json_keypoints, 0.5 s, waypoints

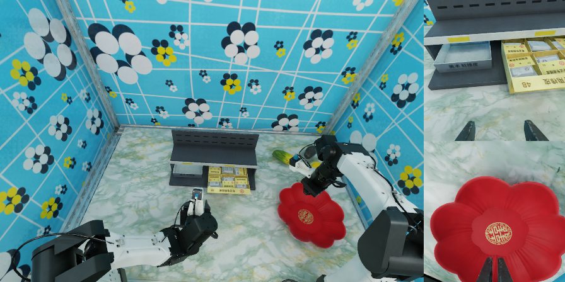R 317 -313 136, 4 5 -100, 57 -82 -1, 5. L 277 83 95, 91 -7 -40, -8 -100 -1, 46. Camera -51 45 797, 67 0 -74, 3 -100 3
{"right": {"points": [311.9, -318.2, 255.9, 310.2, -302.5, 136.3, 324.3, -322.7, 136.0]}, "left": {"points": [167.5, 90.9, 143.7, 274.4, 50.0, 94.9, 279.6, 115.4, 95.7]}}

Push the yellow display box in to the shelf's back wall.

{"right": {"points": [277.5, -462.0, 239.4, 277.3, -462.2, 118.8, 279.2, -485.2, 121.1]}, "left": {"points": [186.5, -24.7, 94.6, 297.1, -57.3, 48.1, 297.8, 7.4, 49.4]}}
